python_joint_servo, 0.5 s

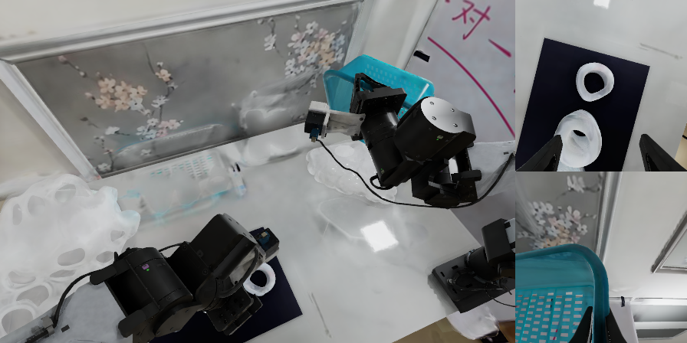R joints 56 81 47 46 70 -106, 324 -205 329, 97 -24 7, -4 11 99, 12. L joints -67 82 58 -43 3 5, 121 101 124, 11 -38 -92, -96 -29 0, 73. Camera -12 114 655, 54 -20 -82, -35 -94 0
right.servo_j([0.978, 1.417, 0.819, 0.799, 1.219, -1.856])
right.gripper.move(0.012)
left.servo_j([-1.168, 1.436, 1.016, -0.752, 0.049, 0.096])
left.gripper.move(0.073)

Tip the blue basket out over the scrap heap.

right.servo_j([0.985, 1.423, 0.839, 0.779, 1.225, -1.869])
right.gripper.move(0.000)
